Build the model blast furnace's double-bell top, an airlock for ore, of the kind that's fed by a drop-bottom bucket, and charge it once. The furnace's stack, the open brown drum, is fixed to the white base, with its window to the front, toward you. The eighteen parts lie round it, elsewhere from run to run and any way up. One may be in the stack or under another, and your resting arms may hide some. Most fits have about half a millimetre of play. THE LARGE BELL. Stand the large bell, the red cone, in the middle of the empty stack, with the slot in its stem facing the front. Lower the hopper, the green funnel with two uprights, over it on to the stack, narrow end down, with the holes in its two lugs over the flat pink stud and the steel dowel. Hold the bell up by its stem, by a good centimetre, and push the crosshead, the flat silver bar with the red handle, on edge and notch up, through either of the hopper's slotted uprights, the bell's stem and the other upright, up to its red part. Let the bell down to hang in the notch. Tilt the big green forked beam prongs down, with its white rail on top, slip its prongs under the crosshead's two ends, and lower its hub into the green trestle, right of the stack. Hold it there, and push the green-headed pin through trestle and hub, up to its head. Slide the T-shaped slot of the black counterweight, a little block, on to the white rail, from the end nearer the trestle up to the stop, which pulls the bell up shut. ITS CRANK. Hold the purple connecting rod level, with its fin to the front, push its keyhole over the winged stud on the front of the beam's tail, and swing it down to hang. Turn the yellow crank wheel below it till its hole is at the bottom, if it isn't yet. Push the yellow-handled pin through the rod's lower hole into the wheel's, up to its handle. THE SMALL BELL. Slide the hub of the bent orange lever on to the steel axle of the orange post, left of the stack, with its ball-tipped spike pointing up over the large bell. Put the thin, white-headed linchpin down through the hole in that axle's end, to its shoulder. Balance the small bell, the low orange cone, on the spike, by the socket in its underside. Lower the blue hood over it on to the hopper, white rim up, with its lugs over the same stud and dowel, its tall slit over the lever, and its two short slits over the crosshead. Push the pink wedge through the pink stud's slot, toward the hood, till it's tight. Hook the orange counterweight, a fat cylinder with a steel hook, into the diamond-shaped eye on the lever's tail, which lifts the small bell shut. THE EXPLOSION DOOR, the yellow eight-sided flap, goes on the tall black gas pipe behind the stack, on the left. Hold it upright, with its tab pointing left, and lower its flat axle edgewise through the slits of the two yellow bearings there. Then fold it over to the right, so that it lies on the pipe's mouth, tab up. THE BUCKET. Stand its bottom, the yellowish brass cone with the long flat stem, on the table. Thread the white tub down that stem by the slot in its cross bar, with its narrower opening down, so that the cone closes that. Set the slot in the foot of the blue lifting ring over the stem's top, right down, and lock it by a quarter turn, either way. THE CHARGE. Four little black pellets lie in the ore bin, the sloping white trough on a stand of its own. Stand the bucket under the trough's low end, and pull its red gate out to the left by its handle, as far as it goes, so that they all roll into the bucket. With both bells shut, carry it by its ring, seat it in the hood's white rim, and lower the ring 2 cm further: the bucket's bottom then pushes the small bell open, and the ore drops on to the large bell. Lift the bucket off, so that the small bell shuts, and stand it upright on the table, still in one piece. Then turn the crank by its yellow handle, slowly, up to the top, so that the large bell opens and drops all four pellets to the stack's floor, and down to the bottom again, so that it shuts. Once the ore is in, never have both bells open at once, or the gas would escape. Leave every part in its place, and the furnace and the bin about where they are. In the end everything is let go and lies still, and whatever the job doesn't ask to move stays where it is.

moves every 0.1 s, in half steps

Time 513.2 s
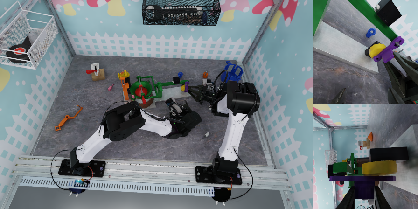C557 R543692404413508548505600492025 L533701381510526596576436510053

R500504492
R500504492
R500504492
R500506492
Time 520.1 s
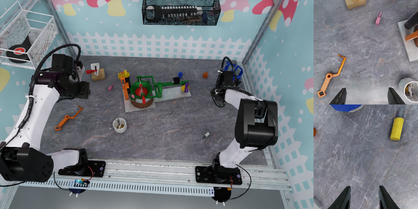C557 R583698397526582552564526427037 L417662369502587549600502493053

R554478501489536453500 L469478456500524494500
R560480497489538451500 L486478461502526494500
R564480496491538450500 L494478468502524494500
R564484500494532458500 L505480478504522494500
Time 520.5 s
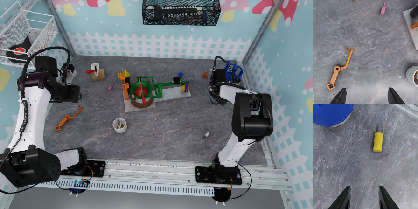C557 R590700397548578541557508418037 L410662364505589545599501487053

R558488503496526466500 L511480483506518494500
R548486507501520474500 L513480489508514494500
R541486510503516480500 L514480493508510494500
R535484514507512486500 L514480497510508493500
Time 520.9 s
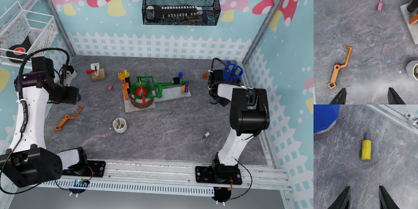C557 R594703397558574534553498415037 L410662362508590543598500483053

R531482518509510489500 L514478499510506495500
R533482518509508489500 L514480499510504495500
R529484516508508492500 L512480499510504495500
R527484516508508492500 L512480499510504495500
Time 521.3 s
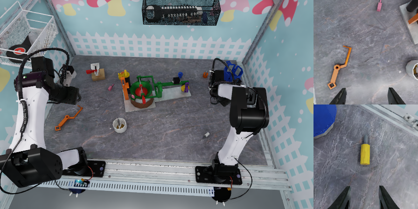C557 R596705398559573534551499414037 L410662362508590544598500482053

R527486514508506492500 L512480499510504495500
R523480515508506492500 L512480499510504495500
R521478513508506492500 L512480499510504495500
R519478511506506492500 L512480499510504495500
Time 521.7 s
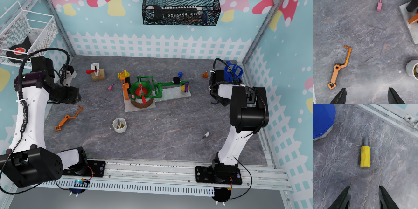C557 R597705399559573534551499414037 L410662362508590544598500482053

R519480509506506492500 L512480499510504495500
R519480509506506492500 L512480499510504493500
R519478509506506492500 L512482499510504495500
R519478509506506492500 L508488502506502496500
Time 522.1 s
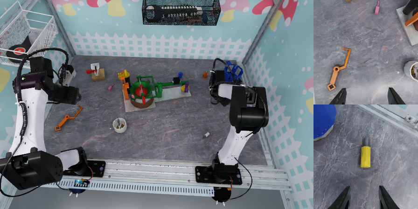C557 R597705399559573534551499414037 L411660362509588546598500481053

R519478509504506492500 L506492502
R519478509504506492500 L504494502
R519478509504506492500 L504494502
R518478507504506492500 L504496502
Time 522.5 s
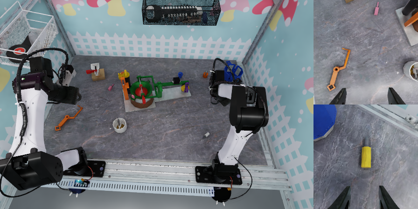C557 R598705399560573534550499414037 L411660362510588547598499481053

R518478507504506492500 L504496502
R514482505504504494500 L504496502
R512486501502504494500 L504496502
R512486501502504496500 L504496502
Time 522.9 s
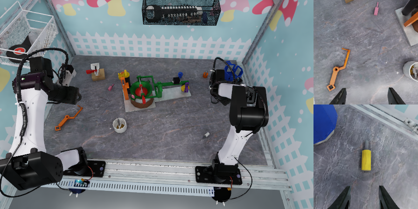C557 R598704400561572535550500413037 L411660362510588547598499481053

R512486501502504496500 L504496502
R512486501502504496500 L502496502
R510486501502504496500
R510486501502502496500
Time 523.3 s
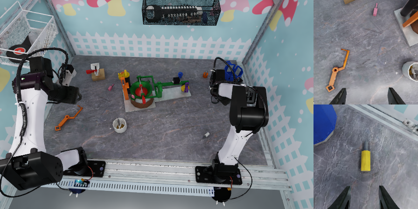C557 R599704400561572534550499413037 L412660362511588547598499480053

R510488501
R508488502
R508488502
R506488502
R506490502
R506490502
R506488502
R506488502
R506490502
R506490502
R506488502
R506488502
R506488502
R506488502
R506488502
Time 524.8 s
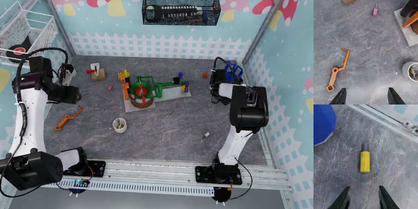C557 R599704399561571534550499413037 L412659362511588547598499480053

R506490502
R504490504
R502490504
R502492504
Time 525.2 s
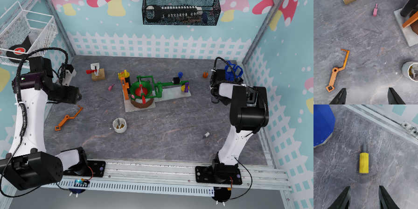C557 R600704399562571534549498413037 L412659362511588547598499480053

R500492504
R500492502
R515508511
R523520517504502498500
R527528520
R523532521
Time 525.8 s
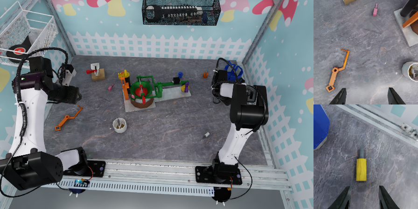C557 R603706400563570533548498412037 L412659362511588547598499480053

R517524521
R515518521
R509514520
R507514520
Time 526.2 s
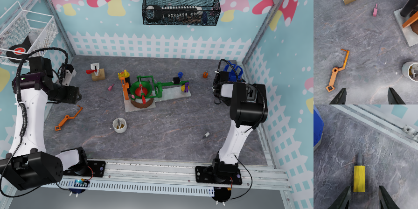C557 R606709402564569533547498412037 L412659362511588547598499480053

R505514520
R507516518
R507518518
R503516516
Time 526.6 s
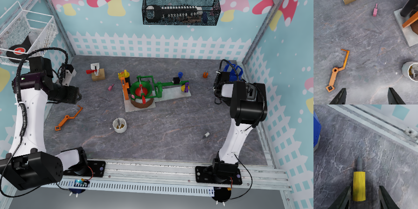C557 R608711403565569532547497412037 L412659362511588547598499480053

R499512514502496504500
R495508512502496504500
R493508512502496506500
R493508510502498506500
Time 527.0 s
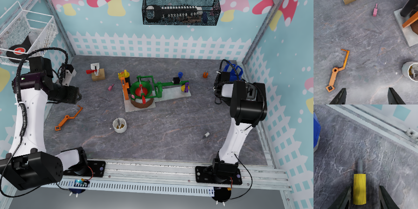C557 R609711403565569533547497412037 L412659362511588547598499480053

R493508510502498506500
R494510508
R492512506
R492512506
R492512506
R492512506
R492512506
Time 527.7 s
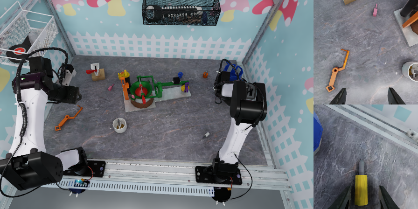C557 R609711404565569533547498412037 L412659362511588547598499480053

R492512506
R494510504
R496506502
R498502502
